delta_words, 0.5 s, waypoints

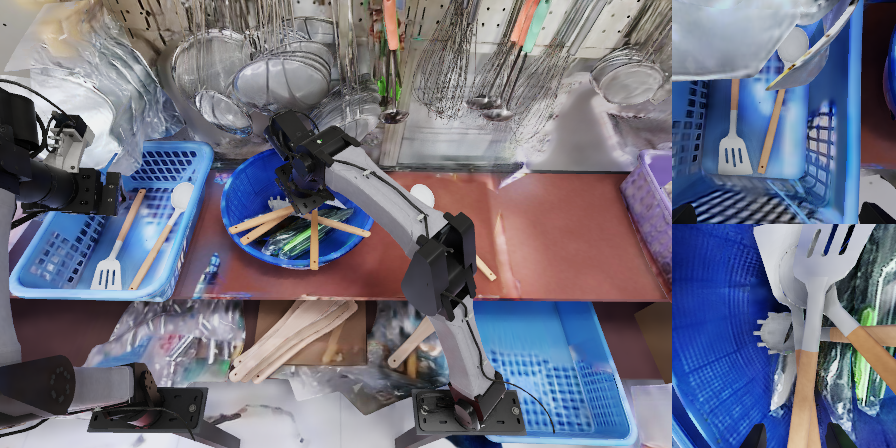R -74 647 506, -24 90 37, 55 44 -71, 36. L -395 519 397, -2 87 48, 100 3 0, 92. Camera 825, 1 83 56, 100 -2 0

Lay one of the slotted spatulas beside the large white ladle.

R left 18 down 16 near 5 tipnear 5 cw 6 tipleft 1 open 1 L right 0
